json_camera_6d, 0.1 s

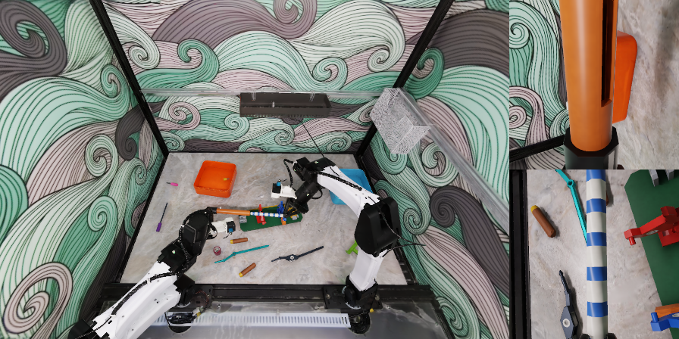R 121 173 805, -54 74 40, 7 -44 90, 11. L -178 166 812, 7 -43 90, -4 90 43, 26. Camera 887, 1 -65 -76
{"right": {"position": [0.121, 0.173, 0.805], "rotation": [-0.840, -0.509, -0.188, 0.065, -0.438, 0.897], "gripper": 0.011}, "left": {"position": [-0.178, 0.166, 0.812], "rotation": [0.997, 0.064, -0.045, -0.039, 0.902, 0.430], "gripper": 0.026}}

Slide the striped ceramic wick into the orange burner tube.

{"right": {"position": [0.121, 0.173, 0.805], "rotation": [-0.840, -0.509, -0.188, 0.065, -0.438, 0.897], "gripper": 0.008}, "left": {"position": [-0.178, 0.166, 0.813], "rotation": [0.997, 0.064, -0.044, -0.039, 0.902, 0.430], "gripper": 0.000}}
